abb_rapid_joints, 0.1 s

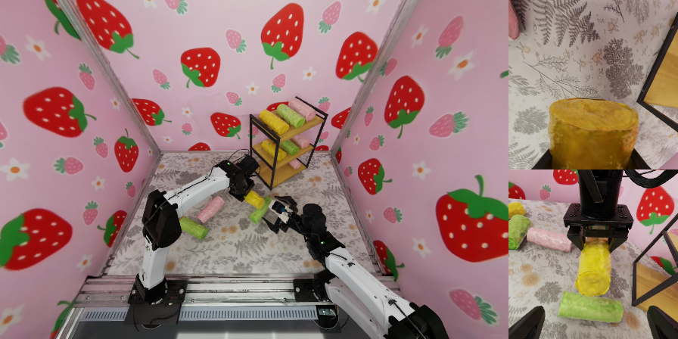R joints 22 52 18 14 -26 -28, 257 -126 177, 63 71 -30, 77 -55 31, 92. L joints -43 123 111 -61 -5 -95, 363 -14 128, 26 -13 -96, 75 -59 29, 50. Camera -52 -56 799, 64 0 -77, -1 -100 0
T_ROB_R: MoveAbsJ [21.5,51.6,18.0,13.7,-26.3,-27.6], vmax, fine, tool0;
T_ROB_R: g_MoveTo 92.5;
T_ROB_L: MoveAbsJ [-43.1,123.2,110.5,-61.0,-5.1,-94.6], vmax, fine, tool0;
T_ROB_L: g_MoveTo 50.1;

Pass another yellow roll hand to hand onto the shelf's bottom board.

T_ROB_R: MoveAbsJ [23.7,55.1,17.3,19.8,-21.5,-26.9], vmax, fine, tool0;
T_ROB_R: g_MoveTo 92.6;
T_ROB_L: MoveAbsJ [-43.4,121.5,110.9,-61.4,-4.3,-95.1], vmax, fine, tool0;
T_ROB_L: g_MoveTo 16.0;
